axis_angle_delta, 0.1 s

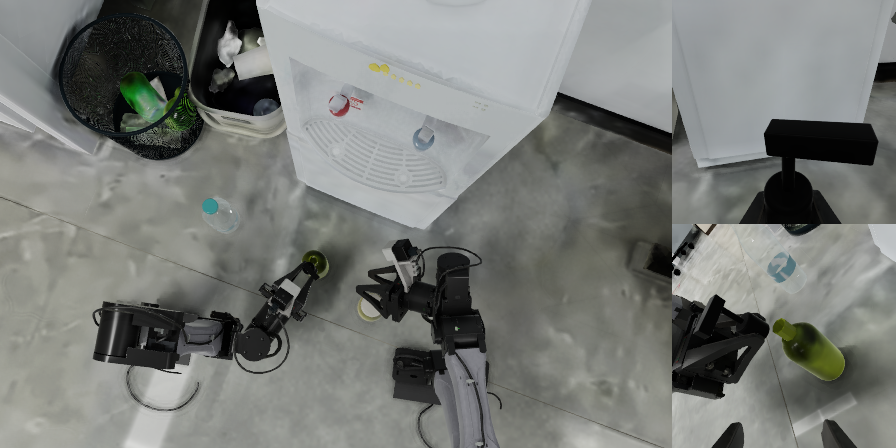R 153 -125 163, 14 89 -43, 66 -41 -63, 47. L 157 -5 143, 89 -46 -4, -46 -89 1, 24. Camera 81 -69 1447, 13 2 -99, 15 -99 0

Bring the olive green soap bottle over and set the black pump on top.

right gripper: 4.8
left position: 1.9 -0.1 0.7; rotation: -0.96 -0.15 0.25 2.6; gripper: 0.0
